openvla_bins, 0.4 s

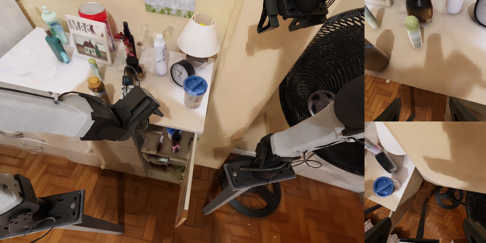R 245 -242 467, -16 13 98, 97 -15 18, 92. L -160 -30 586, -12 -25 96, 99 1 13, 65. Camera 899, 7 -55 -83

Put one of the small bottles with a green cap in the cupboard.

128 128 128 128 128 128 255 120 81 129 121 116 104 178
